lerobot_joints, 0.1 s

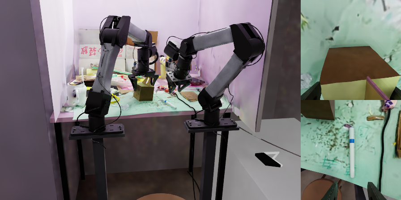R joints 38 55 37 -47 9 18, 189 -115 92, 42 13 -90, 31 -95 0, 45. L joints -33 118 95 -67 0 -53, 328 15 65, 0 0 -100, 34 -94 0, 91. Camera -1045 146 510, 93 -11 -35, -12 -99 0
{"right_j1.pos": 37.9, "right_j2.pos": 55.2, "right_j3.pos": 36.8, "right_j4.pos": -47.2, "right_j5.pos": 8.5, "right_j6.pos": 17.6, "right_grip.pos": 49, "left_j1.pos": -33.0, "left_j2.pos": 117.9, "left_j3.pos": 95.1, "left_j4.pos": -67.4, "left_j5.pos": -0.1, "left_j6.pos": -52.9, "left_grip.pos": 99}

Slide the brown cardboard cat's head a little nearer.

{"right_j1.pos": 37.9, "right_j2.pos": 55.2, "right_j3.pos": 36.8, "right_j4.pos": -47.2, "right_j5.pos": 8.5, "right_j6.pos": 17.6, "right_grip.pos": 50, "left_j1.pos": -32.7, "left_j2.pos": 118.1, "left_j3.pos": 99.0, "left_j4.pos": -72.4, "left_j5.pos": 0.2, "left_j6.pos": -52.5, "left_grip.pos": 100}
